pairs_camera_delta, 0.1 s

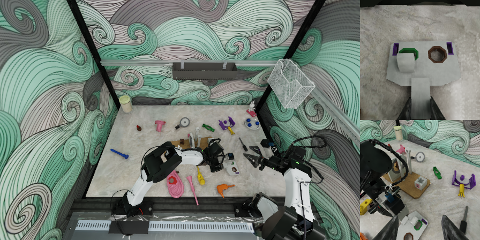R 348 159 740, -65 -28 71, 72 -53 45, 57. L 246 273 872, 65 44 62, 9 76 -64, 24. Camera 861, 0 -65 -76

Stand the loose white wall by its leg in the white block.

R: position x=+0 y=+0 z=+0 rotation rx=+0.0 ry=-0.1 rz=+0.0 grip=+1 | L: position x=-1 y=-11 z=-14 rotation rx=-0.1 ry=-0.1 rz=+0.1 grip=-24
